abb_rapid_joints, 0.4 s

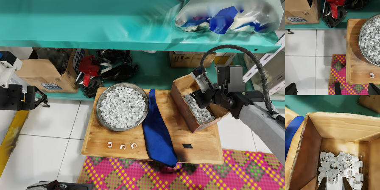R joints 8 94 67 -29 -15 -19, 407 -209 123, 50 33 -80, 53 -85 -2, 21. L joints 12 78 97 -83 6 10, 280 349 294, 46 -1 -89, -1 -100 1, 93. Camera 97 -21 686, 46 5 -89, 6 -100 -3
T_ROB_R: MoveAbsJ [7.9,93.9,67.2,-28.9,-15.2,-19.4], vmax, fine, tool0;
T_ROB_R: g_MoveTo 21.0;
T_ROB_L: MoveAbsJ [11.9,77.7,97.2,-82.8,6.2,10.4], vmax, fine, tool0;
T_ROB_L: g_MoveTo 93.1;

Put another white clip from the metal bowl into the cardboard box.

T_ROB_R: MoveAbsJ [7.9,100.5,66.9,-27.4,-17.5,-20.4], vmax, fine, tool0;
T_ROB_R: g_MoveTo 10.2;
T_ROB_L: g_MoveTo 93.2;
